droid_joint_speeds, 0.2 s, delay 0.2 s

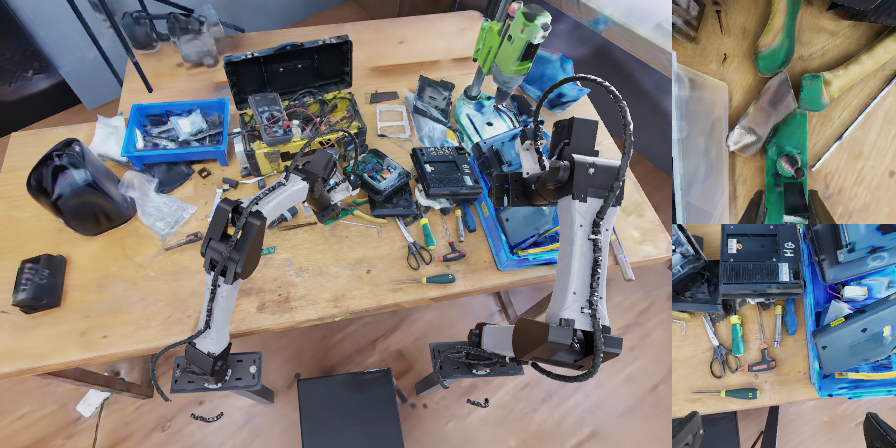R joints -14 77 97 -83 -7 -12, 274 -357 311, 47 1 -88, -1 -100 -1, 93. L joints -32 130 100 -43 11 31, 411 19 31, 15 -31 -94, -90 -43 -1, 27. Camera -146 19 989, 48 -1 -88, -5 -100 -1

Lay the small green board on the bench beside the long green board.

[0.00, 0.00, 0.00, 0.00, 0.00, 0.00, 0.00, 0.00, -0.01, 0.00, 0.00, 0.00, 0.00, 0.72]
